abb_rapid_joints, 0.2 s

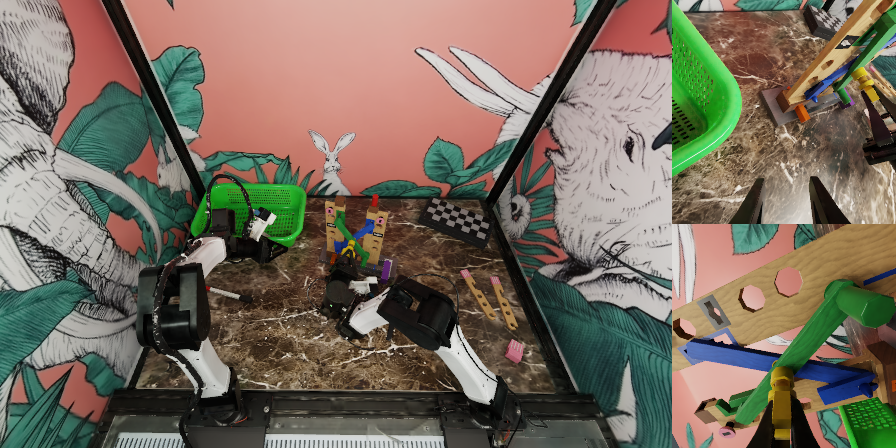R joints 59 134 67 76 74 104, 384 14 135, 96 -27 3, 14 37 -92, 10. L joints 7 100 64 -25 52 23, 398 216 142, 38 -76 -53, -63 -63 45, 32. Camera -122 54 879, 64 0 -77, 1 -100 1
T_ROB_R: MoveAbsJ [59.4,133.7,66.8,76.2,73.5,104.2], vmax, fine, tool0;
T_ROB_R: g_MoveTo 9.8;
T_ROB_L: MoveAbsJ [7.0,100.0,64.0,-24.9,52.2,23.2], vmax, fine, tool0;
T_ROB_L: g_MoveTo 31.9;

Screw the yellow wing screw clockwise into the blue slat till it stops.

T_ROB_R: MoveAbsJ [59.2,133.7,67.1,75.8,73.2,104.4], vmax, fine, tool0;
T_ROB_R: g_MoveTo 49.2;
T_ROB_L: g_MoveTo 32.1;
